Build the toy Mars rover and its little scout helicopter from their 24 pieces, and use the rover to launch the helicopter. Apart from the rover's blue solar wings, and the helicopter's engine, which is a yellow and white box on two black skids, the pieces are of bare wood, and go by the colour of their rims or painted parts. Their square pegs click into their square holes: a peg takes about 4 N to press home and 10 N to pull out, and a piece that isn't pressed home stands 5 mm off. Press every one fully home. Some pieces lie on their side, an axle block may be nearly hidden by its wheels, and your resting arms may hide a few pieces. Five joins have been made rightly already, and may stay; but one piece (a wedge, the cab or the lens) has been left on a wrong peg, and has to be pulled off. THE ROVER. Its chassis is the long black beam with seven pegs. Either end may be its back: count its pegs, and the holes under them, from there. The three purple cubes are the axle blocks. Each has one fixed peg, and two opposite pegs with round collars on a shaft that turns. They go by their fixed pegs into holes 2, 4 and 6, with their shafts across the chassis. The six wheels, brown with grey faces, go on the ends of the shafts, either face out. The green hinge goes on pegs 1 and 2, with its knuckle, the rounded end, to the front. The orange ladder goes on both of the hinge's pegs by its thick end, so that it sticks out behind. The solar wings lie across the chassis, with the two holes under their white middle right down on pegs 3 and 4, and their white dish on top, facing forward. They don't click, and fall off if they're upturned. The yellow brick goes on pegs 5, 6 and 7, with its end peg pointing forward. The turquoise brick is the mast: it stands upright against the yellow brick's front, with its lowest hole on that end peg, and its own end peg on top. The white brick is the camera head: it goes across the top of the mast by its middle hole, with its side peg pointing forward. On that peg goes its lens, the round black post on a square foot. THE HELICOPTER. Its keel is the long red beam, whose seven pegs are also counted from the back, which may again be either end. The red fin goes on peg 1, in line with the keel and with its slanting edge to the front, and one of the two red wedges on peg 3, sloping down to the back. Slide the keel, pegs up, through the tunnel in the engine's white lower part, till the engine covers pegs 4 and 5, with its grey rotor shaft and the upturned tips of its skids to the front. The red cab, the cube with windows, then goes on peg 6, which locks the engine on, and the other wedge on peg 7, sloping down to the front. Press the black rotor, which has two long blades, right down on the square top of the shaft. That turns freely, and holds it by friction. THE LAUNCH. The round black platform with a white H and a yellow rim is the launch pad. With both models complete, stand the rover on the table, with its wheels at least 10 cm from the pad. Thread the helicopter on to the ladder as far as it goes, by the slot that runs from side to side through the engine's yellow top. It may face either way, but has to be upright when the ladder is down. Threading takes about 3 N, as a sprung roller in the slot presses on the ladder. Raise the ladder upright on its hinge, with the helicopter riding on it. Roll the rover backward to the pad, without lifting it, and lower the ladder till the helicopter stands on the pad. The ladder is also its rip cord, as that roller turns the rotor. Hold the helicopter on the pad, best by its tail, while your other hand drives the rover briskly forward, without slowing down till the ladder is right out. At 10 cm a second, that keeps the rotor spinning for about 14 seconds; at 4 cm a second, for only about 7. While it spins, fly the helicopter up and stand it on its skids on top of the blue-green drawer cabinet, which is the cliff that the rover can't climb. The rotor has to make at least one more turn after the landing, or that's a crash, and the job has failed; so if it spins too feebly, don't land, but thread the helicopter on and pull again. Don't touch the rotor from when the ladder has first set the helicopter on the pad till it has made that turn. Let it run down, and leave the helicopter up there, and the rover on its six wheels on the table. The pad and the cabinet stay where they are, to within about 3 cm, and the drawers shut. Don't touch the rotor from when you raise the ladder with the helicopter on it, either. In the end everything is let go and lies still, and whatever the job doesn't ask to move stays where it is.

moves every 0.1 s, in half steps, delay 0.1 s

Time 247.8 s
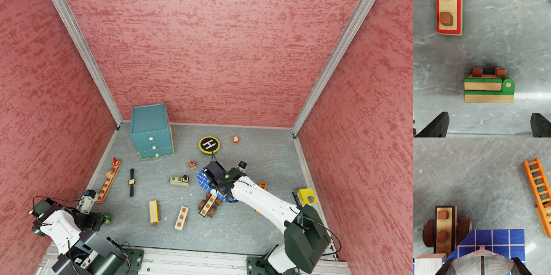C551 R531693338527587542583501445055 L385707308503594534600500492081

R503516497
R503514497
R501508497
R499504498
R497504499
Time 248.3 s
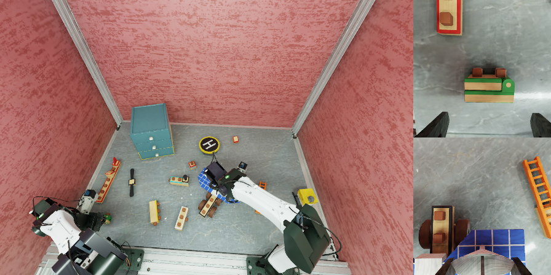C551 R532694338527587541583500445055 L385707308503594534600500492081

hold
hold
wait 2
R502504499
R504504499
R504506499
